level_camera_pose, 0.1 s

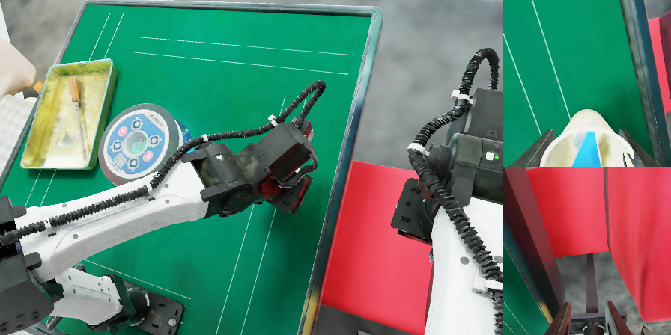R 104 535 73, 0 100 0, 91 0 -42, 32. L -105 622 181, 17 95 27, 84 0 -54, 62. Camera 956, -26 91 31, 96 27 0
R526634268500600500591500458032 L474656295517595527584500446062

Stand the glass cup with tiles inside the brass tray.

L464635298516595528587500450056
